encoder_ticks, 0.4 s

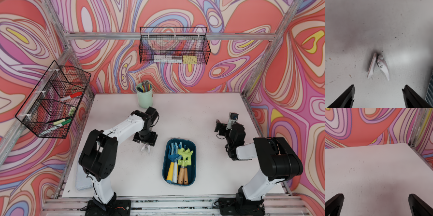R joints 2 98 25 55 8 4, 417 -321 100, 94 -13 -31, -14 -99 -3, 96. L joints -29 104 76 -59 -2 -12, 301 144 76, 5 0 -100, -29 -96 -2, 74. Camera -116 61 887, 63 -1 -77, -1 -100 0
2066,3162,2338,2668,2142,2091,96,1723,3235,2915,1379,2028,1910,74

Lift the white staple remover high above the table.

2066,3162,2338,2668,2142,2091,96,1718,3245,2928,1355,2038,1899,74
